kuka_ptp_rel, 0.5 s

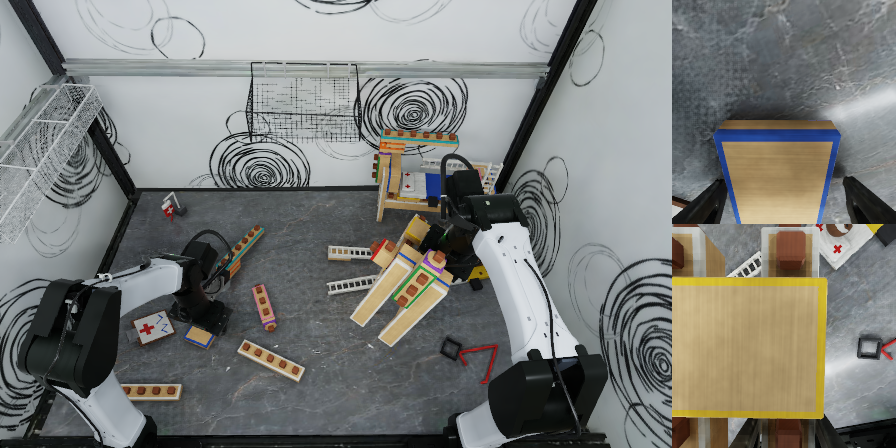R joints 5 86 91 -79 -8 39, 301 -255 240, 26 15 -96, -51 -82 -27, 32. L joints -12 101 57 -47 0 9, 283 245 20, 0 0 -100, -37 -93 0, 83. Camera -131 -49 897, 64 -2 -77, -1 -100 1

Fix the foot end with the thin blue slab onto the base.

R: GRIP(0.0)
L: PTP_REL {A1 0.03, A2 -0.17, A3 -0.07, A4 -0.04, A5 0.00, A6 0.03}
L: GRIP(83.1)
